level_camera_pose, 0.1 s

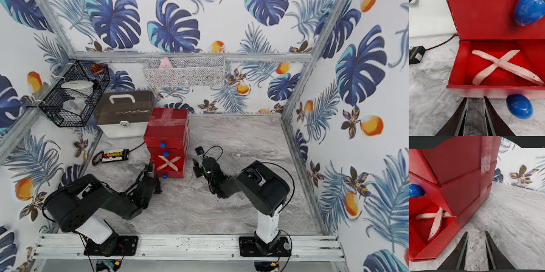R -36 789 488, -47 36 81, 86 -2 51, 29. L -247 843 415, 2 51 86, 100 2 -4, 30. Camera 872, 0 78 63, 100 0 0
R491697372453536581586498551029 L438711354502551586600502496030

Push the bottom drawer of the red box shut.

R492693379451522585587500550030 L441705365507539592600500493030
